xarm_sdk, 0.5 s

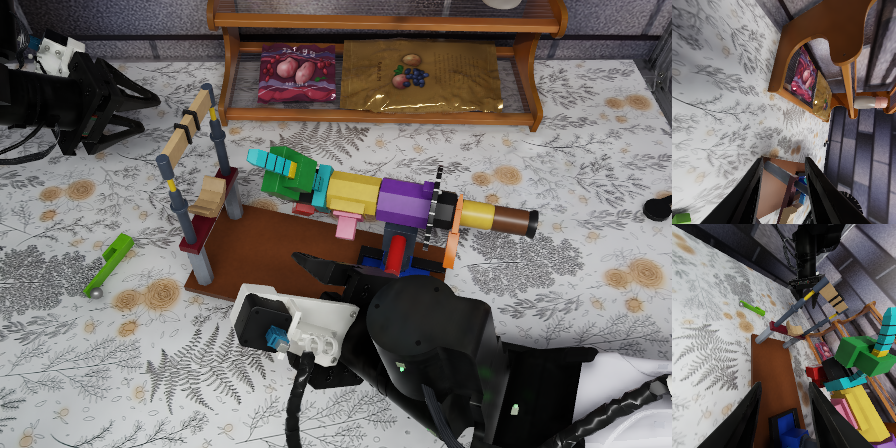R 219 31 152, 69 65 -33, 66 -37 65, 50. L 477 232 133, 51 -62 -60, 19 -60 78, 46. Camera -30 4 590, 59 -2 -81, -2 -100 1
right.set_servo_cartesian([218.6, 31.4, 151.5, 116.4, -43.1, 114.4])
right.set_gripper_position(445)
left.set_servo_cartesian([476.8, 232.0, 132.5, 127.6, -10.7, 31.4])
left.set_gripper_position(410)

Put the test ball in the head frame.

right.set_servo_cartesian([218.7, 31.6, 151.8, 116.4, -43.1, 114.4])
right.set_gripper_position(443)
left.set_servo_cartesian([478.9, 234.5, 120.6, 135.8, -12.4, 27.1])
left.set_gripper_position(415)
